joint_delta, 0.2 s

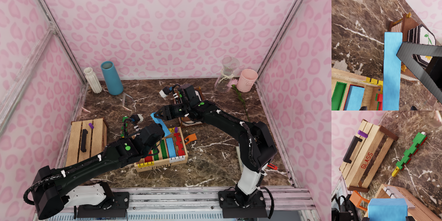R joints 35 104 80 -16 -40 23, 331 64 203, 10 87 -48, 56 -45 -70, 33. L joints -56 69 52 -25 -30 -78, 257 70 207, 78 -25 -58, 27 -70 66, 40. Camera -136 20 940, 55 1 -83, -1 -100 -2

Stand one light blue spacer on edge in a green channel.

R500500500500500500467 L519525498542512520499
